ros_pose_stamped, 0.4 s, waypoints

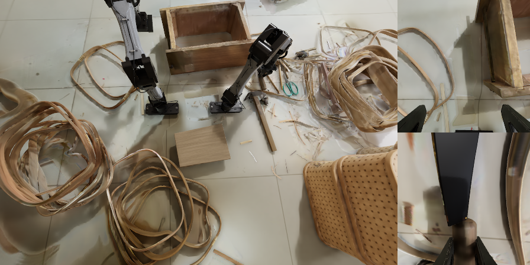R 212 -446 33, -11 6 -99, 0 -100 -7, 25. L 274 243 319, 47 1 -88, 1 -100 0, 92. Camera -414 5 898, 28 -3 -96, -4 -100 2
right_pose: {position: {x: 0.2116, y: -0.4460, z: 0.0330}, orientation: {x: -0.998, y: -0.003, z: 0.054, w: 0.033}}
right_gripper: {position: 0.0249}
left_pose: {position: {x: 0.2742, y: 0.2432, z: 0.3193}, orientation: {x: -0.970, y: -0.005, z: -0.242, w: 0.004}}
left_gripper: {position: 0.0922}

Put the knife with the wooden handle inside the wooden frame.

right_pose: {position: {x: 0.2035, y: -0.4535, z: 0.1994}, orientation: {x: -0.997, y: -0.011, z: 0.025, w: -0.066}}
right_gripper: {position: 0.0000}
left_pose: {position: {x: 0.2742, y: 0.2432, z: 0.3193}, orientation: {x: -0.970, y: -0.004, z: -0.242, w: 0.004}}
